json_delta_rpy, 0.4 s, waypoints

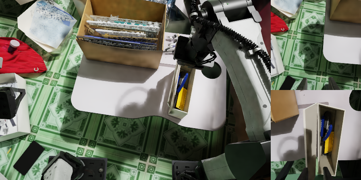R 321 -132 210, 10 6 -99, -20 -98 -8, 21. L 199 329 261, 60 -7 -80, -4 -100 6, 29. Camera 56 -2 729, 32 3 -95, 3 -100 -2

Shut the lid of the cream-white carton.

{"right": {"position": {"x": 0.3, "y": 54.5, "z": -12.4}, "rotation": {"roll": -3.9, "pitch": 4.1, "yaw": -0.1}, "grip": 0.23}, "left": {"position": {"x": 0.0, "y": -0.1, "z": 0.0}, "rotation": {"roll": 0.0, "pitch": 0.1, "yaw": 0.0}, "grip": 0.32}}
